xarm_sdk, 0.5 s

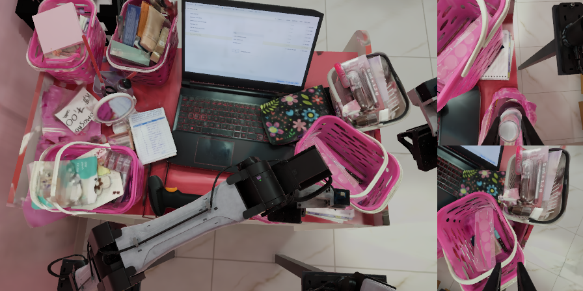R 327 -362 269, 44 21 -87, 41 -91 -1, 19. L 196 -162 178, -6 -45 -89, -100 8 3, 24. Camera 125 -13 860, 28 4 -96, 4 -100 -3
right.set_servo_cartesian([327.0, -362.4, 269.1, -179.2, -29.1, 23.8])
right.set_gripper_position(171)
left.set_servo_cartesian([196.3, -161.9, 177.8, 178.2, -27.2, -93.5])
left.set_gripper_position(219)

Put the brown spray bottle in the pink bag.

right.set_servo_cartesian([327.1, -362.3, 269.1, -179.2, -29.1, 23.8])
right.set_gripper_position(174)
left.set_servo_cartesian([198.1, -164.1, 179.5, 179.4, -28.4, -94.0])
left.set_gripper_position(158)
